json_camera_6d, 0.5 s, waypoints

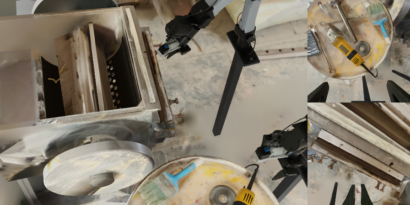R 59 -198 1611, -52 54 66, -61 -77 15, 11. L 356 191 1185, -47 60 65, -30 -80 52, 92. Camera 1433, 0 -52 -85
{"right": {"position": [0.059, -0.198, 1.611], "rotation": [-0.595, 0.324, -0.736, -0.613, -0.775, 0.154], "gripper": 0.011}, "left": {"position": [0.356, 0.191, 1.185], "rotation": [-0.833, -0.045, -0.552, -0.299, -0.802, 0.517], "gripper": 0.092}}

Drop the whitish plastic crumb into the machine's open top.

{"right": {"position": [-0.069, -0.206, 1.599], "rotation": [-0.299, 0.655, -0.694, -0.852, -0.511, -0.115], "gripper": 0.007}, "left": {"position": [0.356, 0.191, 1.185], "rotation": [-0.832, -0.046, -0.552, -0.299, -0.802, 0.517], "gripper": 0.092}}
